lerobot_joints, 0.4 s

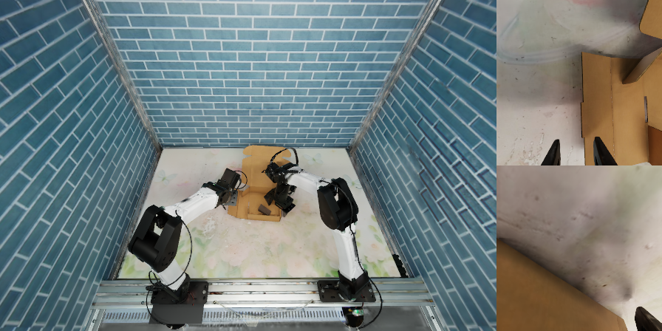R joints 31 127 98 -66 -7 75, 334 -85 20, -16 6 -99, -70 -71 7, 85. L joints -29 95 63 -31 -13 -19, 357 149 89, 48 -1 -88, -8 -100 -3, 27. Camera -121 66 888, 64 -1 -77, -1 -100 1
{"right_j1.pos": 30.8, "right_j2.pos": 127.5, "right_j3.pos": 97.8, "right_j4.pos": -65.9, "right_j5.pos": -7.0, "right_j6.pos": 74.8, "right_grip.pos": 92, "left_j1.pos": -29.4, "left_j2.pos": 95.2, "left_j3.pos": 62.6, "left_j4.pos": -31.0, "left_j5.pos": -13.2, "left_j6.pos": -19.1, "left_grip.pos": 29}

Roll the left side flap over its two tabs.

{"right_j1.pos": 31.1, "right_j2.pos": 128.4, "right_j3.pos": 97.8, "right_j4.pos": -66.6, "right_j5.pos": -6.3, "right_j6.pos": 74.6, "right_grip.pos": 93, "left_j1.pos": -23.1, "left_j2.pos": 98.7, "left_j3.pos": 70.8, "left_j4.pos": -36.1, "left_j5.pos": 2.3, "left_j6.pos": -28.3, "left_grip.pos": 0}
